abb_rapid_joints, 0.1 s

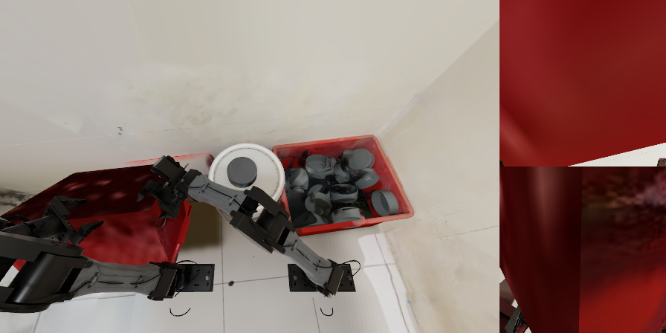R joints 59 141 113 -20 -44 93, 214 344 83, -33 78 -53, -42 -63 -65, 92. L joints 74 112 88 -78 38 -54, 188 515 121, 54 -33 -77, 68 71 18, 92. Camera 52 5 728, 44 0 -90, 0 -100 0
T_ROB_R: MoveAbsJ [58.7,140.8,113.0,-19.7,-43.5,92.6], vmax, fine, tool0;
T_ROB_R: g_MoveTo 92.2;
T_ROB_L: MoveAbsJ [74.0,112.2,88.4,-78.1,37.6,-54.2], vmax, fine, tool0;
T_ROB_L: g_MoveTo 92.2;

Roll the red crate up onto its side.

T_ROB_R: MoveAbsJ [58.1,142.6,118.9,-21.2,-45.7,94.5], vmax, fine, tool0;
T_ROB_L: MoveAbsJ [69.7,112.3,90.6,-77.0,44.5,-58.4], vmax, fine, tool0;
